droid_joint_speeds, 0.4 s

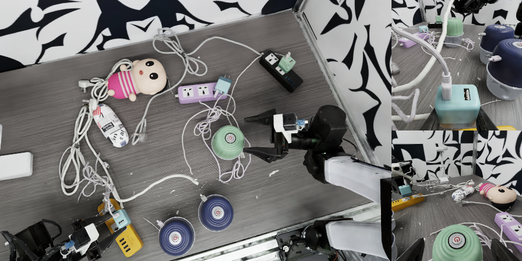R joints -10 90 23 47 -79 -18, 296 -189 151, 34 94 -5, 94 -34 -3, 74. L joints 16 73 13 -19 78 80, 180 187 82, 31 -93 -21, -95 -32 0, 40. Camera 147 -4 772, 30 -9 -95, -26 -96 1

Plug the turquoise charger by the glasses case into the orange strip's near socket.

[0.00, 0.00, 0.00, 0.00, 0.00, 0.00, 0.16, 0.20, 0.16, 0.04, -0.44, -0.02, 0.59, 1.00]
